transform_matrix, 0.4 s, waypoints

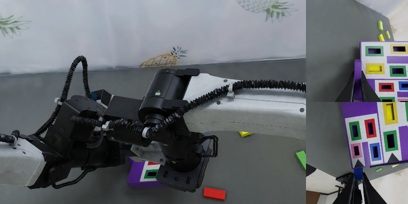R 135 -58 128, 5 -23 -97, 90 -40 14, 18. L 242 52 54, 39 -63 -67, -28 -77 57, 12. Camera -183 35 808, 58 -4 -81, -7 -100 0
right matrix: 0.425 0.904 0.049 0.135 0.886 -0.404 -0.229 -0.058 -0.187 0.141 -0.972 0.128; gripper: 0.018
left matrix: 0.877 -0.282 0.389 0.242 0.033 -0.772 -0.635 0.052 0.480 0.569 -0.668 0.054; gripper: 0.012

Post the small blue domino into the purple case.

right matrix: 0.326 0.945 -0.030 0.140 0.921 -0.324 -0.216 -0.056 -0.214 0.043 -0.976 0.126; gripper: 0.000
left matrix: 0.876 -0.294 0.383 0.243 0.028 -0.761 -0.648 0.051 0.482 0.578 -0.659 0.057; gripper: 0.000
